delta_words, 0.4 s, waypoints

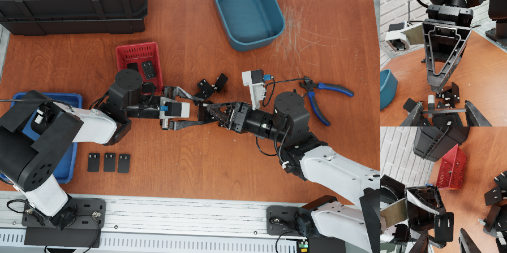R 73 732 245, -86 30 41, 43 86 27, 38. L 32 746 242, 98 18 0, -6 33 -94, 49. Camera 855, 2 96 26, 100 -2 0

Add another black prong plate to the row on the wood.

R left 14 down 4 away 7 tipaway 0 close 1 L right 0 tipaway 0 close 7
